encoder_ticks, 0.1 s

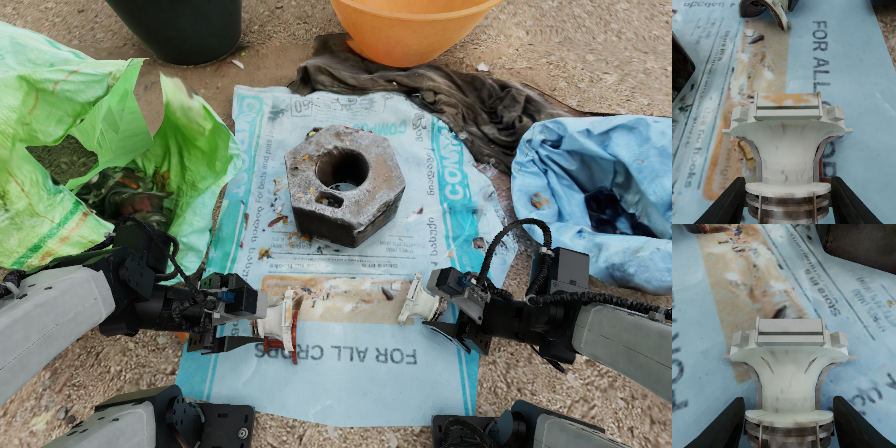R joints -15 79 17 -19 -48 -78, 194 -154 18, 29 69 -66, 92 -39 0, 63. L joints 12 72 27 -52 47 103, 153 135 67, 7 -74 -67, -100 -6 -4, 60. Camera 53 -2 571, 47 4 -88, 4 -100 -2
1873,2950,2245,1827,1506,1155,63,2184,2870,2357,1452,2588,3218,60

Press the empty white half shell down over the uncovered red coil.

1870,2939,2247,1813,1518,1160,59,2183,2881,2323,1461,2577,3220,56
